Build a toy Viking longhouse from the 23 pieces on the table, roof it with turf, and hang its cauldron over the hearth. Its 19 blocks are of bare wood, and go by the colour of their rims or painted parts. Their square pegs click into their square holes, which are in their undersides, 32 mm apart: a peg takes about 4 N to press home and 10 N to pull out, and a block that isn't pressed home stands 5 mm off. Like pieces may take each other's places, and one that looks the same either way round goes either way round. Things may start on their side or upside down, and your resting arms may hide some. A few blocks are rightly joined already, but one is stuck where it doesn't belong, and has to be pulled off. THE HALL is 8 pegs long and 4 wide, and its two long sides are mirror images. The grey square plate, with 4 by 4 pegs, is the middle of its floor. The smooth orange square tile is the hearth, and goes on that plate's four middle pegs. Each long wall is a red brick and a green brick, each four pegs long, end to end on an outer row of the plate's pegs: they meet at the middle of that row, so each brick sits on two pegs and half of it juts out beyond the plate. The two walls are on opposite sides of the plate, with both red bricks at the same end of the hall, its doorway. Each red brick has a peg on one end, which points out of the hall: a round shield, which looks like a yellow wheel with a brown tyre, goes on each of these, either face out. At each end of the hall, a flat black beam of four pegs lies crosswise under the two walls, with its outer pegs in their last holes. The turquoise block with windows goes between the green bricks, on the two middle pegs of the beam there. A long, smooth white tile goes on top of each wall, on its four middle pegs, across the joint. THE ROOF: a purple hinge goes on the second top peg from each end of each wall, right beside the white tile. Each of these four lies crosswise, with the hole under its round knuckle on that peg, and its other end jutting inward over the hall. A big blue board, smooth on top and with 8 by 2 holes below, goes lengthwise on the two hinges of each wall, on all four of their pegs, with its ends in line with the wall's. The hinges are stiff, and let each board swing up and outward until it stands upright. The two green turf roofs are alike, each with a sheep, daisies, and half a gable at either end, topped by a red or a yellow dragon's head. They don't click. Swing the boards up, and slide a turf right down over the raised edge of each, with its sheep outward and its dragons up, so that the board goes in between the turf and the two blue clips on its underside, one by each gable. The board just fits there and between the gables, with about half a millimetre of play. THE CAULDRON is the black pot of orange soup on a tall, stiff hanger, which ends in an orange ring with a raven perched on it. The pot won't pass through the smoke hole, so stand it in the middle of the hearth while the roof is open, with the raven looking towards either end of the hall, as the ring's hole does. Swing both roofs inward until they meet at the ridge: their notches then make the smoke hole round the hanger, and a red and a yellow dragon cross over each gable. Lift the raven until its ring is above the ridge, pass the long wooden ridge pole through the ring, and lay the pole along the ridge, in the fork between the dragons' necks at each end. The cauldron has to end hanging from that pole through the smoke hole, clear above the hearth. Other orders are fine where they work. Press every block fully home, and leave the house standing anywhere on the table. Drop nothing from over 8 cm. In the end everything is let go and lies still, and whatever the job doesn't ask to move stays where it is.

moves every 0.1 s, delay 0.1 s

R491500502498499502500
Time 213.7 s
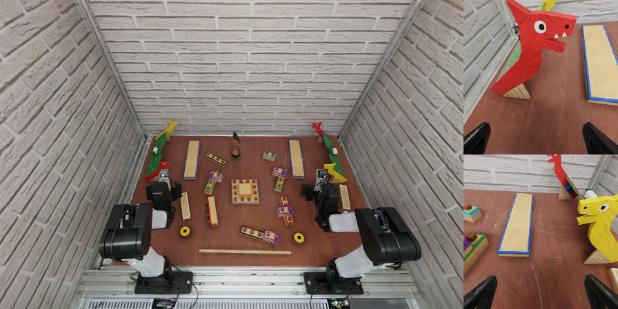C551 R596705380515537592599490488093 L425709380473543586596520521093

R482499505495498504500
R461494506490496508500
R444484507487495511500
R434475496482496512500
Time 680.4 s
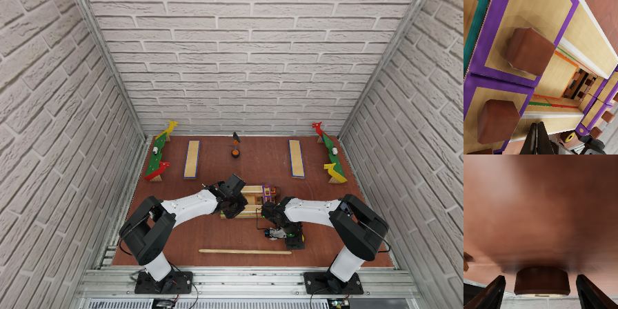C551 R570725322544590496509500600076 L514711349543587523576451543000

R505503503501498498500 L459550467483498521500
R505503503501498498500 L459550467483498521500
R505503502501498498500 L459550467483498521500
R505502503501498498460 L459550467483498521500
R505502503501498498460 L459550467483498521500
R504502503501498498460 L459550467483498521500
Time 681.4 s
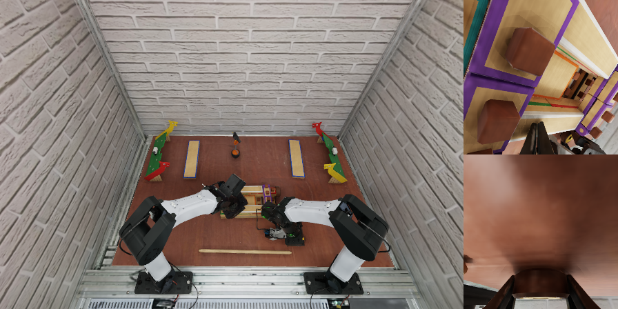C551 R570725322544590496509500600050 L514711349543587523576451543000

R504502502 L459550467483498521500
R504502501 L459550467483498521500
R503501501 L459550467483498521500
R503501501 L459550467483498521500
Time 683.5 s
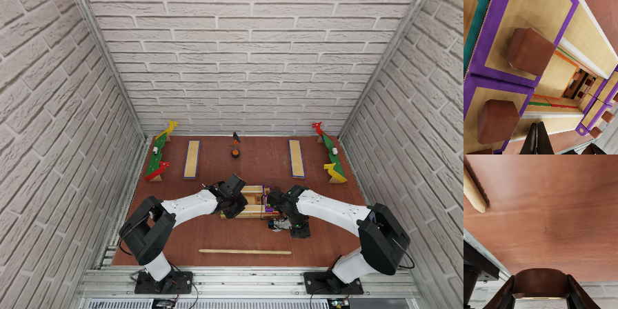C551 R571706324537593496510500600051 L514711349543587523576451543000

R477455479477495550490 L459550467483498521500
R464478492477492555490 L459550467483498521500
R456511517482491560490 L459550467483498521500
R453528538489493566490 L459550467483498521500
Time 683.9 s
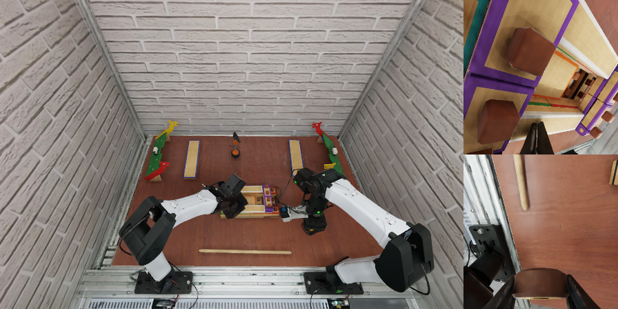C551 R570695322496597476509524597051 L514711349543587523576451543000

R461535555504497570490 L459550467483498521500
R469534565516502572490 L459550467483498521500
R479524566529507566490 L459550467483498521500
R487518566536511558490 L459550467483498521500
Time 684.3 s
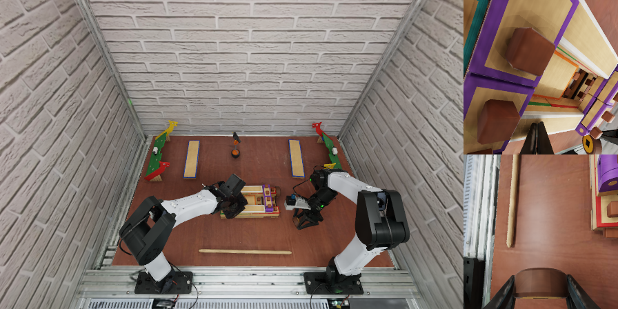C551 R566712334443576469496535594051 L514711349543587523576451543000

R486509552535510544490 L459550467483498521500
R483503541530508533490 L459550467483498521500
R481496529522505522490 L459550467483498521500
R480495522515503515490 L459550467483498521500
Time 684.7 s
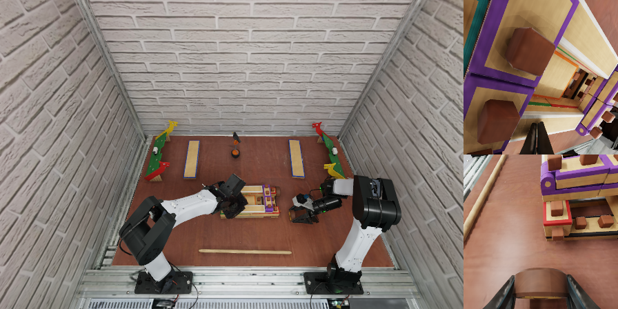C551 R565720345416554492498511599050 L514711349543587523576451543000

R484495517510502510490 L459550467483498521500
R486496513507501507490 L459550467483498521500
R490496510504501506490 L459550467483498521500
R492496508503501505490 L459550467483498521500
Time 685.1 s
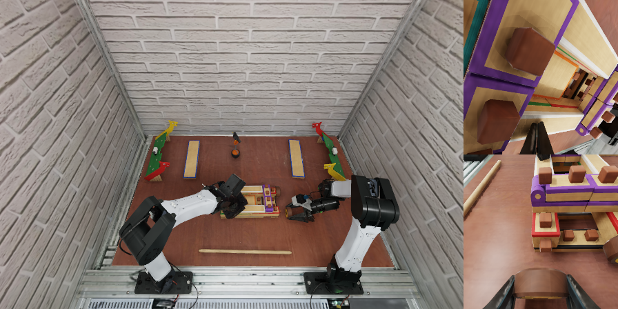C551 R562720348413549498499501600050 L514711349543587523576451543000

R493496506502501504490 L459550467483498521500
R493496506502501504490 L459550467483498521500
R494496505501500504490 L459550467483498521500
R494496505501500503490 L459550467483498521500
